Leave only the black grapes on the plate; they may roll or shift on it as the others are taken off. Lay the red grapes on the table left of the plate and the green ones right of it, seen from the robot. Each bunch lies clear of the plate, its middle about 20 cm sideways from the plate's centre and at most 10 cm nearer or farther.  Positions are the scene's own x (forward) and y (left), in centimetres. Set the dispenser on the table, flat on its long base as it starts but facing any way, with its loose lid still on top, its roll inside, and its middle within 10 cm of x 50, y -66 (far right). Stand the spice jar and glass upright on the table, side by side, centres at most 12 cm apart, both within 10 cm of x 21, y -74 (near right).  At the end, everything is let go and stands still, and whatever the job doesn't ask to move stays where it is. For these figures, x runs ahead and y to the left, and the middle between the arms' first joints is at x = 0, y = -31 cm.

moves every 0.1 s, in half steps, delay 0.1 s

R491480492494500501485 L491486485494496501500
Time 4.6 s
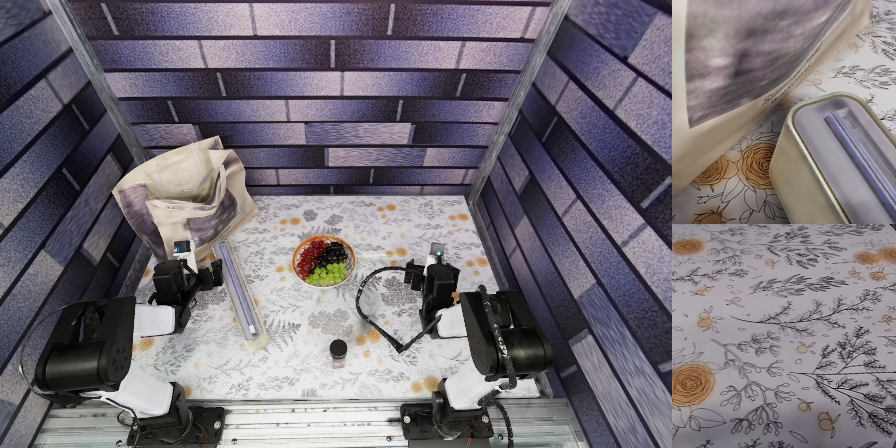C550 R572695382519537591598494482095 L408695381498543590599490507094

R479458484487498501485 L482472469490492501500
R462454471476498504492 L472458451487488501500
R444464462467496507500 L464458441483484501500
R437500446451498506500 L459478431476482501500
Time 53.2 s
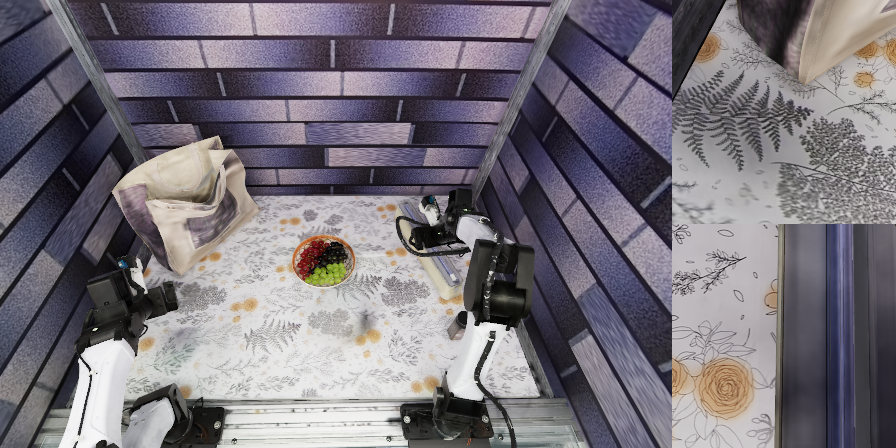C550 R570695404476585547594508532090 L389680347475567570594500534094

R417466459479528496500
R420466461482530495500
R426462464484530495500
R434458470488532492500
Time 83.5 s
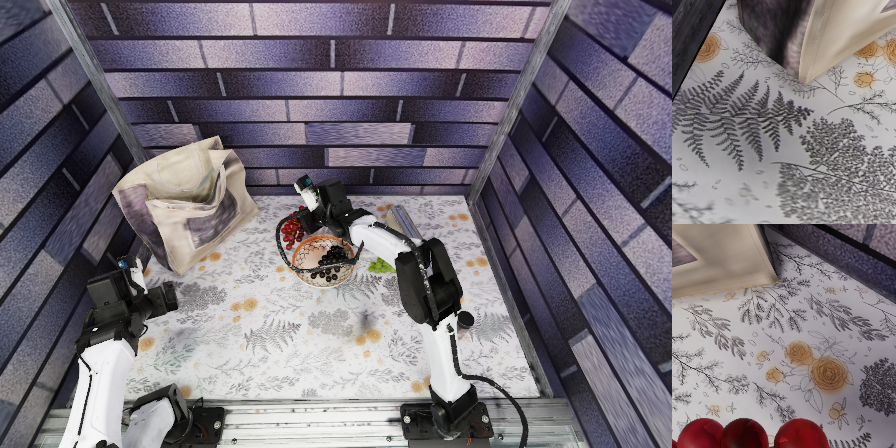C550 R477674410442554560572500569051 L389680347475567570594500534094

R434578432477486469500
R441590441476488468500
R445604441475490465500
R444608438474490462500
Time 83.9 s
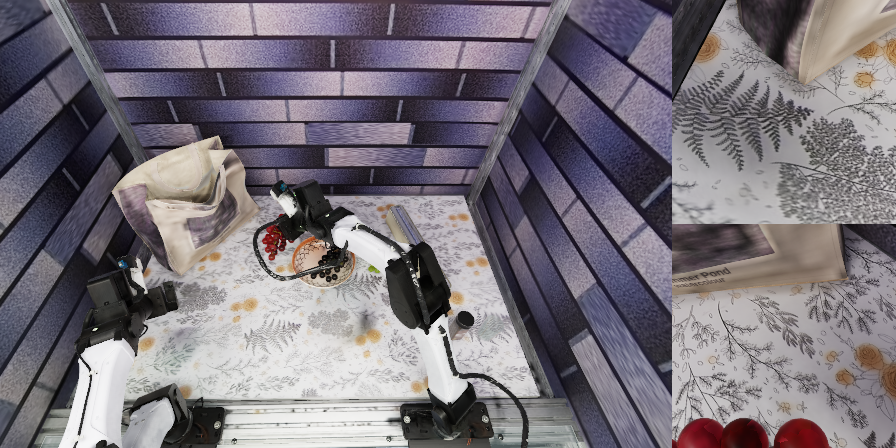C550 R464673401440560552565500576051 L389680347475567570594500534094

R444606436474488462500
R444600436474488462500
R448604436474488462500
R454612435475488461500
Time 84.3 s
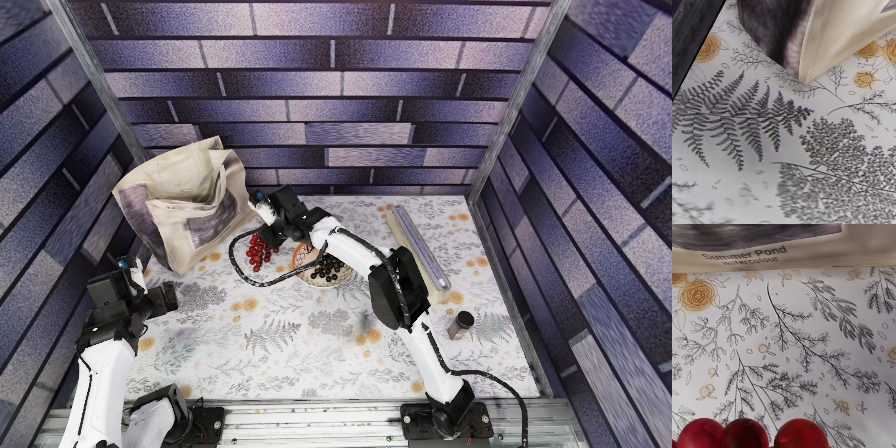C550 R451676394442568545560499580051 L389680347475567570594500534094

R464630437475488461500
R477640443477490462500
R493632455479494465500
R503624466483496470500
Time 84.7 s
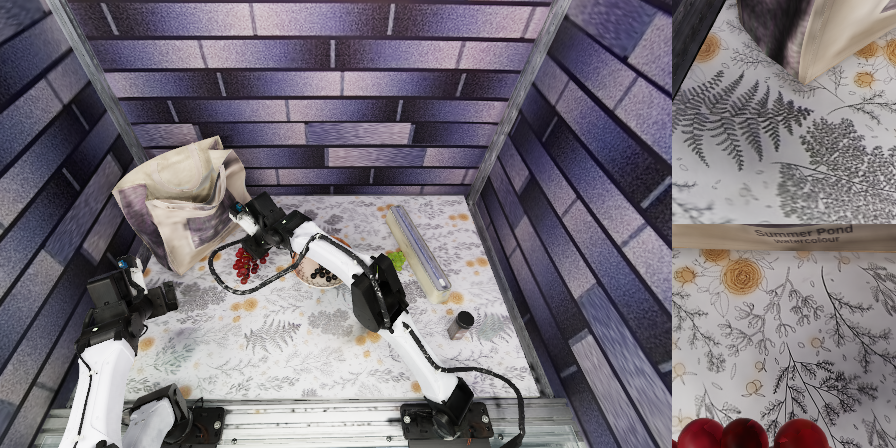C550 R443683387445575537555500583051 L389680347475567570594500534094

R507610474487496475500
R507602478490496479500
R505602477491496480500
R505602477491496480500
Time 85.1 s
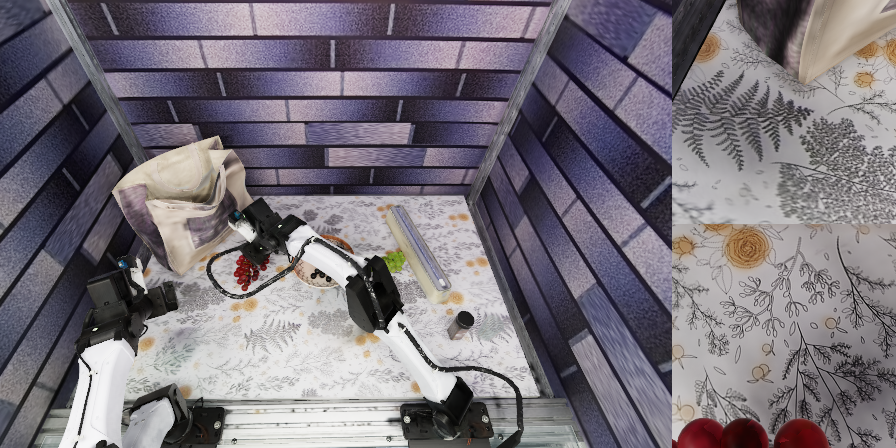C550 R442688386447578535555500584051 L389680347475567570594500534094

R505606477491496480500
R504602479493496481500
R506600480493496481500
R506602480493498481500
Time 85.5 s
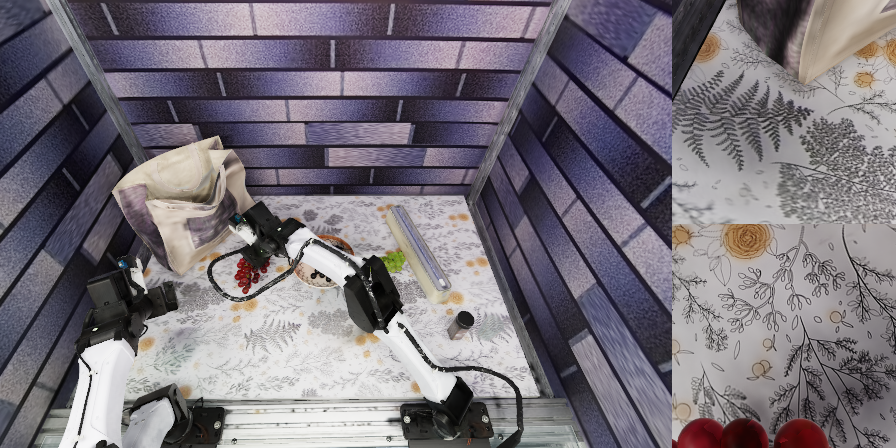C550 R442692386448578534555500584051 L389680347475567570594500534094

R506600480493498481500
R507598478493496481500
R507594478492496483500
R507588478492496483500
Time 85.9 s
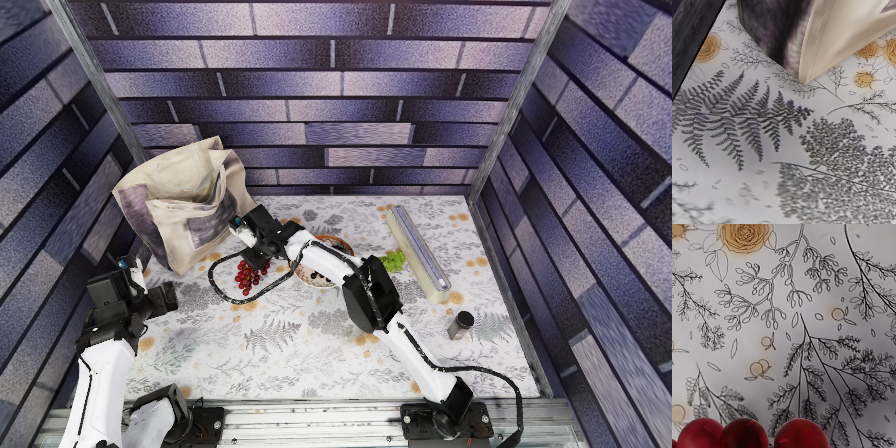C550 R442694386448578534555500584051 L389680347475567570594500534094

R508584479492498483500
R508580479492498483500
R508582479493498481500
R508576479492498483500
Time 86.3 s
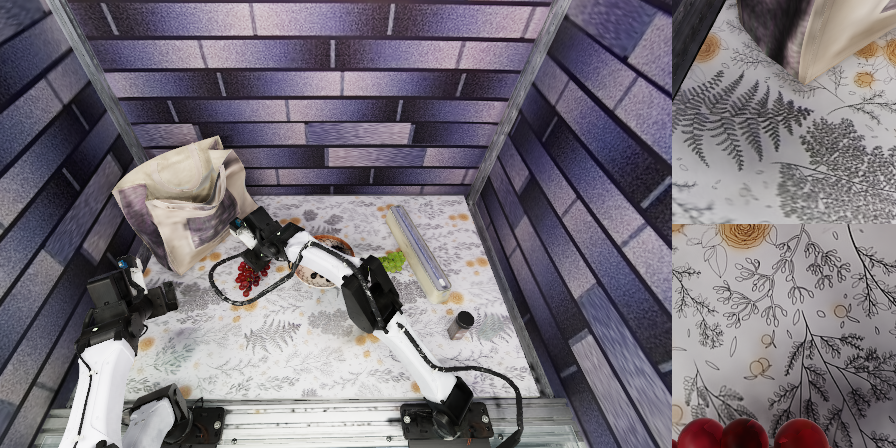C550 R442697386449579534554499584051 L389680347475567570594500534094

R508554484494498487500
R507522493497498493500
R507496500
R503488502
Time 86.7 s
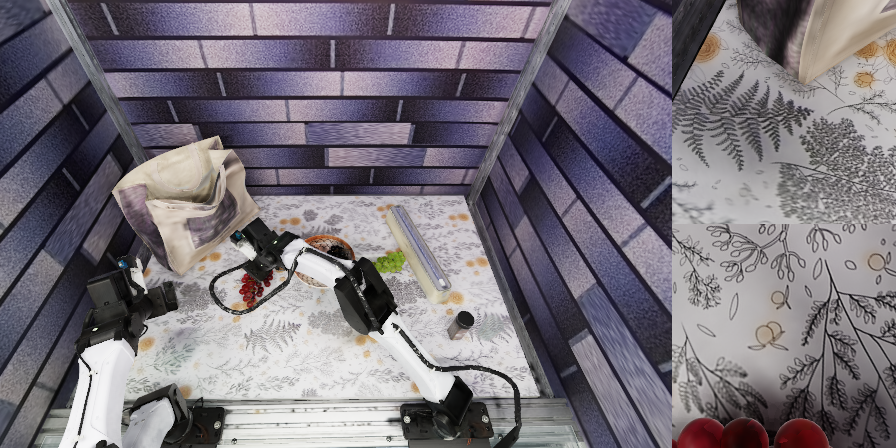C550 R443706383454583530553499585051 L389680347475567570594500534094

R503490502
R503490502
R503490502
R502488504
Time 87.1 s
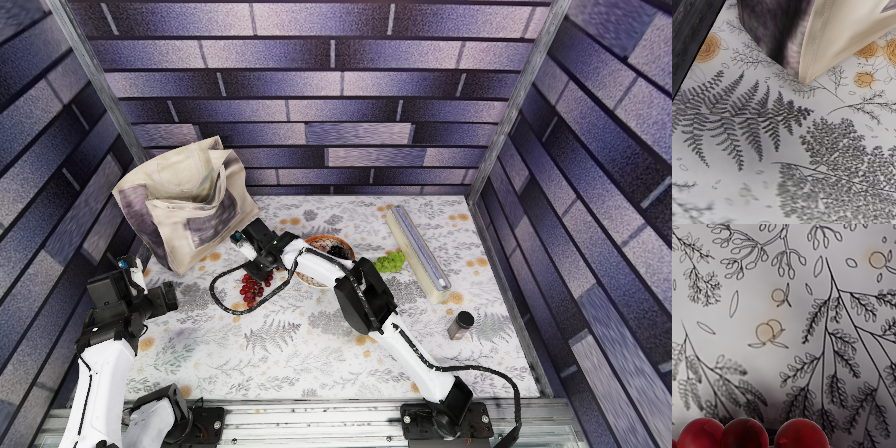C550 R443706383454583530553498585051 L389680347475567570594500534094

R502488504
R501488503
R499488502
R497488501
R499488502
R499488502
R499488502
R497488501
R497490501
R499490502
